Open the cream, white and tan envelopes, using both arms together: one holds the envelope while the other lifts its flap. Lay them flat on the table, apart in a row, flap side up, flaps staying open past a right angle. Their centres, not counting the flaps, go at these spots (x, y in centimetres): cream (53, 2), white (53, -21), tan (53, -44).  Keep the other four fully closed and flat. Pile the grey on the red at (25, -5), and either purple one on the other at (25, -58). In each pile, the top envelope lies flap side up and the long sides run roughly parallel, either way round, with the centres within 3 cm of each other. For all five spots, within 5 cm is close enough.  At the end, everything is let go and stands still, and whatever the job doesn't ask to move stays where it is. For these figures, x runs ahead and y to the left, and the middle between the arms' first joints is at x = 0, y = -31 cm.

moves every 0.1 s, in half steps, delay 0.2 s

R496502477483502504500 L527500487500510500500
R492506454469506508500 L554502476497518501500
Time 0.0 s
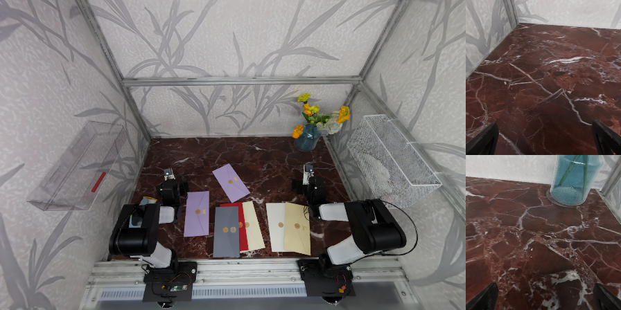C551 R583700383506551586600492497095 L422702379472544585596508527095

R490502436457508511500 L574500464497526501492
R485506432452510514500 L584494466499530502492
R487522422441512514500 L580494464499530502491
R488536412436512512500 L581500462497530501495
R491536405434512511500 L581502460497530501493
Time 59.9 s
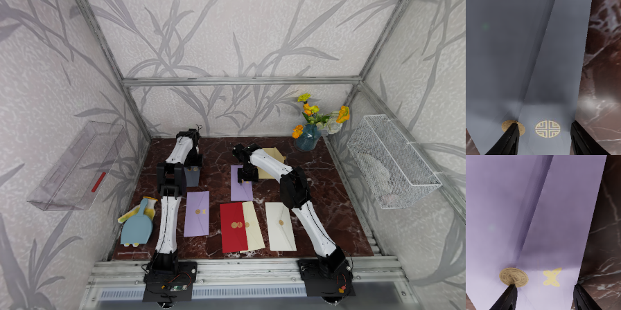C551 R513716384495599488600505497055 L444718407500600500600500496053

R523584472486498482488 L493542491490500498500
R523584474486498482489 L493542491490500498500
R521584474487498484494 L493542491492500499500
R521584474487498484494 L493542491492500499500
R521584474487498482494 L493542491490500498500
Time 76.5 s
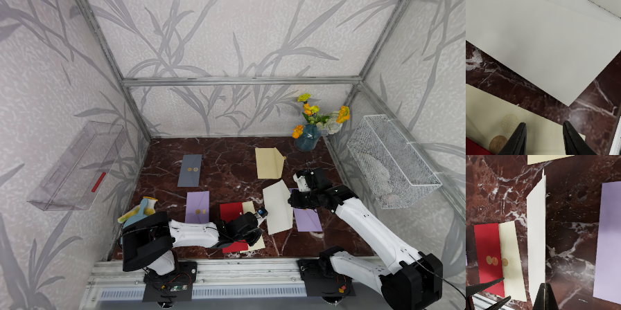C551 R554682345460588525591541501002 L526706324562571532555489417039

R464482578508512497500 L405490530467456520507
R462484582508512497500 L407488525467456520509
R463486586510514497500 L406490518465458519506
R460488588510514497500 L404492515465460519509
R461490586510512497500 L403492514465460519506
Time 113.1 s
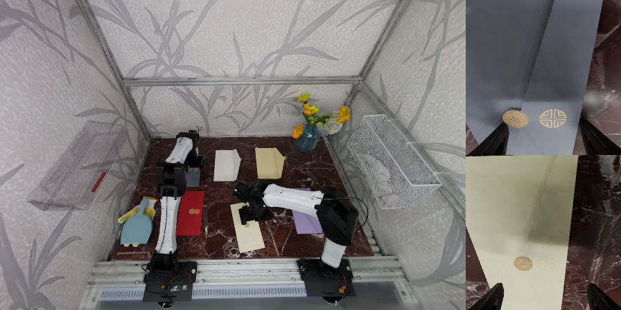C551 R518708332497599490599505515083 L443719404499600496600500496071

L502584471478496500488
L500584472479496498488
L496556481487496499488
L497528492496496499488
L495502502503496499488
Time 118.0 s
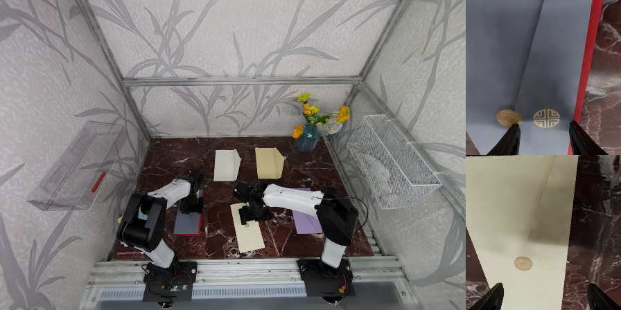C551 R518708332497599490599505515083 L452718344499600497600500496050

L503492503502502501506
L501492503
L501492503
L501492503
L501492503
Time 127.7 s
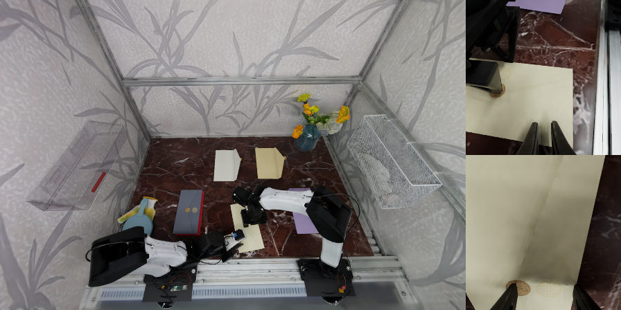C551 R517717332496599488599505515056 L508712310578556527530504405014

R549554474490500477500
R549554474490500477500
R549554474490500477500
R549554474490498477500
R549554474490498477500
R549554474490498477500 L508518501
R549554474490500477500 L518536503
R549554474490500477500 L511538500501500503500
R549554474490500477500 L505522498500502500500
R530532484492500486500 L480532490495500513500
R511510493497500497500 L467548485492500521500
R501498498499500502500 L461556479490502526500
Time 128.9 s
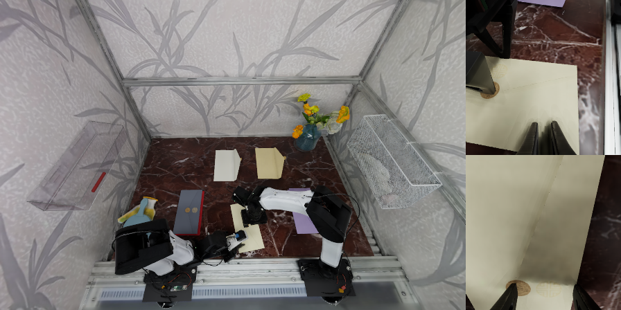C551 R517717332496599489599505515056 L510717311578556527530503405014

R499496497498500512500 L460556481490502526500
R494492498495500524500 L462554481490502526500
R493490495492500538500 L463554479490502526500
R488486493488500549500 L463554479492502527500
R486484492488498555500 L462554481492502527500
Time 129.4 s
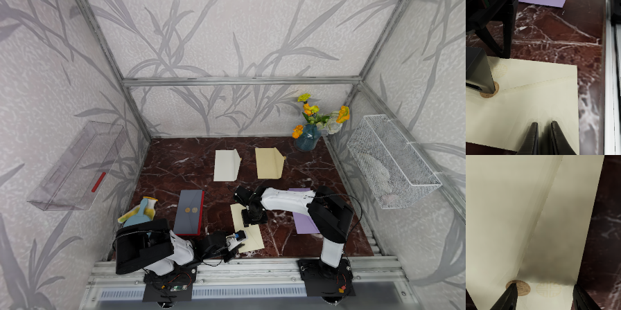C551 R517716332492599488598510515056 L510717311579556527530503405014

R485482494487498557500 L462554481490500526500
R486482492486498559500 L461554483490500526500
R488482493485498561500 L462554481490502526500
R488484493487496557500 L462554481490502526500
R488484493487496551500 L463554479490502526500
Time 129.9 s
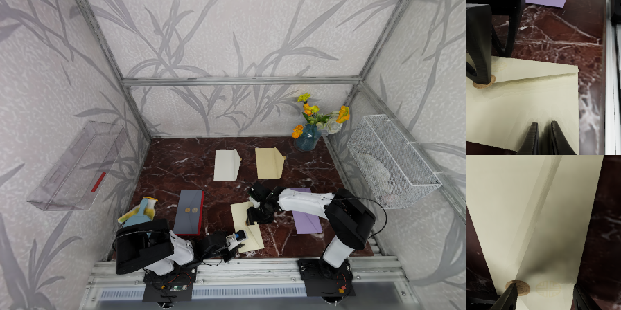C551 R518713332463592483591539512056 L510717311578556527531504405014

R490484492494496532514 L463554479490502526500
R492482493501498515512 L463554479490502526500
R498486495505498491518 L463554479490502526500
R506492496509500471510 L463554479490502526500
R509498499512500457508 L463554479490502526500
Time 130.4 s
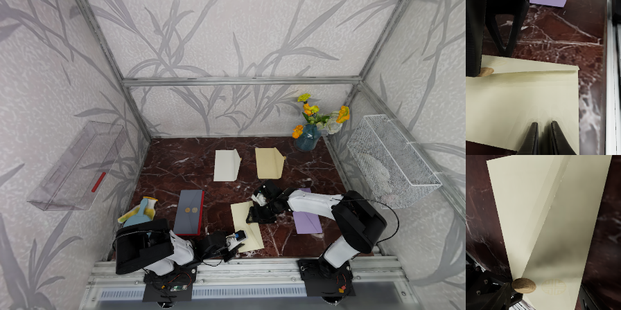C551 R519710332446582479582557510070 L510717311578556528531504405014

R516508504517504451500 L462554481490502526500
R525522507519506445500 L463554479490502526500
R534530506519508443500 L462554481491502524500
R543524512525510452494 L462554481491502524500
R551516517531512463494 L462554481491502524500
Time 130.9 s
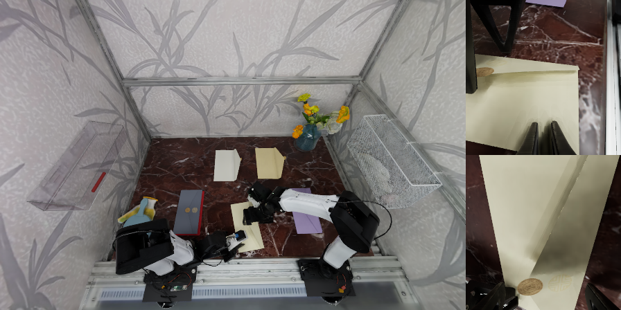C551 R517711331467593486592535516079 L510717311578556528531504405014

R552504520537512476488 L464554482490502526500
R552496520539510487488 L464554482490502526500
R545476522540510500488 L464554482490502526500
R549470523539510504488 L464554482490502526500
R543478521530510501488 L464554482490502526500
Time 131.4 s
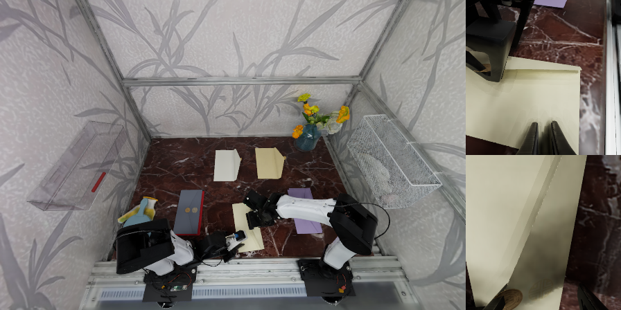C551 R521713331481598503597518518063 L510717311579555528531504405014

R538484519526510504488 L464554482490502526500
R523482519525510514488 L466550483491500524500
R518478515525508518488 L465550485491500524500
R508480518521508517488 L465550485491500524500
R497490518523508524488 L466550483491502524500
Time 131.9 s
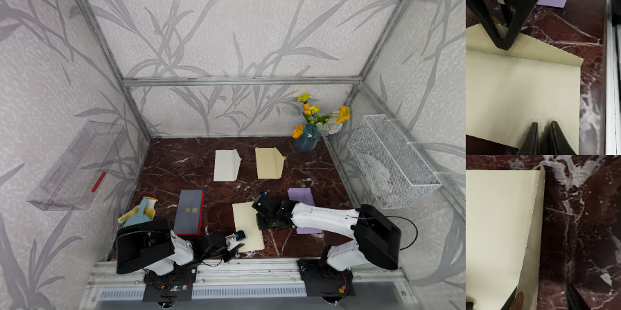C551 R529709331479596518597518517040 L510717311579555528531504405014

R495502518525510531488 L466550483491502524500
R491502512523510530488 L466550483491502524500
R477492515523510530488 L465550485491500524500
R469482520519506524489 L465550485491500524500
R478482519515506516492 L465550485491500524500
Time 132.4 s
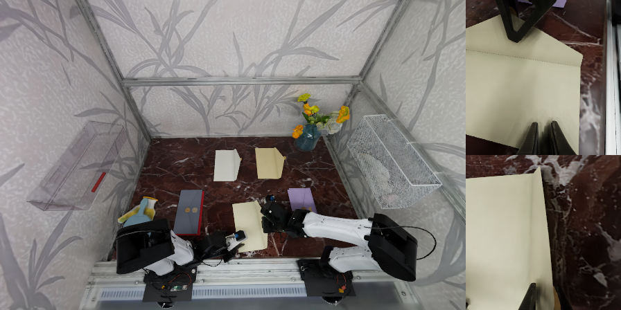C551 R531711330469591527595528516017 L510717311579555528531504405014

R487482518513506511494 L466550483491502524500
R492486514510504508495 L466550483491502524500
R499488515511504506500 L466550483491502524500
R501490513509502504500 L465550485491500524500
R502492511510500502500 L465552485491500524500
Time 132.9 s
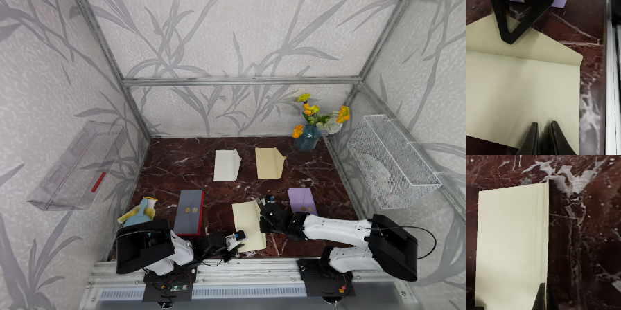C551 R528709331463588531593534514002 L510717311579555528531504405014

R502492511510500502500 L465552485491500524500
R502492511510500502504 L466550483491502524500
R502492511510500502500 L466550483491502524500
R502492511510500502500 L464550482490502526500
R502492511510500502500 L463550484490500526500
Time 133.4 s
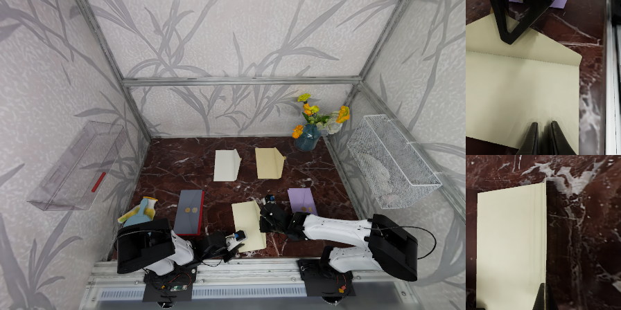C551 R528709331463587531593535513001 L510717311579555528531504405014

R502492511510498502500 L463552484490500526500
R502492511510498502500 L465552485491500524500
R502492511510498502500 L466552483491502524500
R502492511510498502500 L466550483491502524500
R502492511510500502500 L466552483490502526500
R502492511510498502500 L465552485490500526500
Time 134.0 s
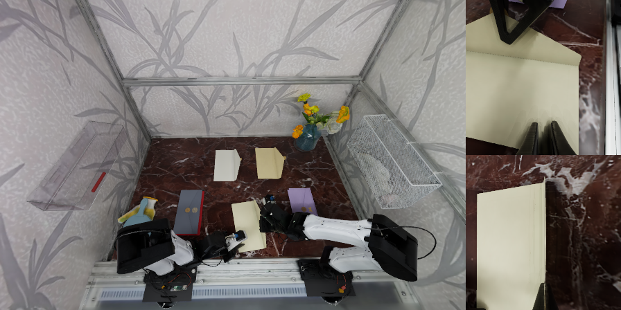C551 R528709331462587531593535513001 L510717311579555528531504405014

R503492510508498501500 L465552485490500526500
R502492511508498501500 L465552485490500526500
R503492510509498499500 L466552483490502526500
R501492509508498501500 L466552483490502526500
R501494509509498499500 L466552483490502526500
R502492511509498499500 L465552485490500526500
R503492510509498499500 L465552485490500526500
R502492511509498499500 L478530490494500515500
R503492510508498501500 L491508495498502506500
R502492511508500501500 L506486500501502496500
R503494510508500501500 L519466507505500487500
R500466511507502503500 L511442506502498490500
R498438512506504507500 L503416508501496492500
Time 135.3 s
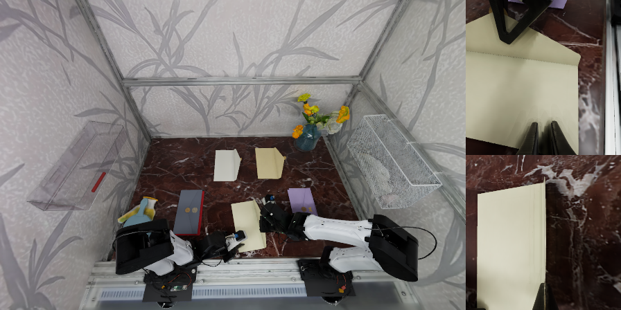C551 R528709331462587532592535514002 L510717311579555528531504405014

R494412515503506508500 L479416511493484497507
R487398517502506511500 L454438515483474506507
R488404515498508510500 L423482516473466522511
R496414509495510509500 L406504518468460528507
R488424515492510510500 L404502517466458528510
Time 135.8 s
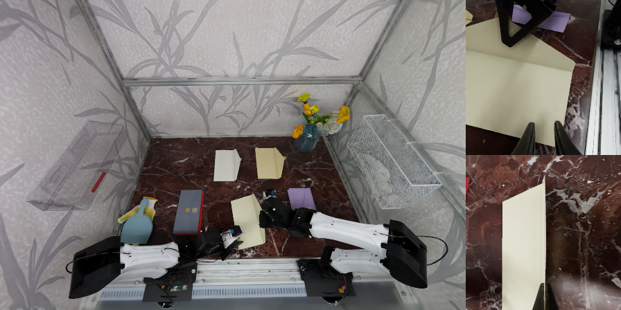C551 R525696333458584535591539515002 L506704311579553531536500407022

R477426521493510512500 L404492517467458524507
R460438532494512517500 L406486516471458521510
R448452540494512517500 L408482512471460519507
R439470547494512517500 L411478509472464517510
R434472554497512520500 L414476508471464515507
